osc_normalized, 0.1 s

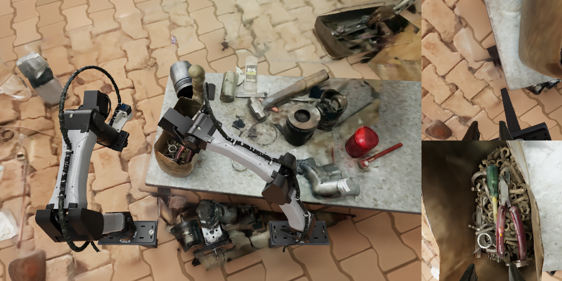R 287 91 185, 47 18 -87, -38 -84 -38, 30. L 259 310 196, 23 -9 -97, -37 -93 0, 20. Camera -123 6 951, 46 0 -89, 0 -100 0

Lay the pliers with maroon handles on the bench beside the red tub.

[-0.002, 0.015, -0.017, 0.000, 0.000, 0.000, 0.39, 0.000, 0.000, 0.000, 0.004, 0.002, -0.001, 0.55]
